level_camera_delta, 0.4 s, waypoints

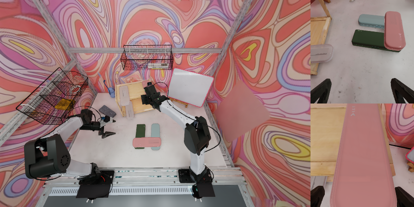R -42 574 531, -21 61 77, 97 2 25, 92. L -295 665 328, 79 58 21, 23 4 -97, 92. Camera 795, 0 77 63, 100 0 0

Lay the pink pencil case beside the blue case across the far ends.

R501495505501499500501 L500491491497502493501
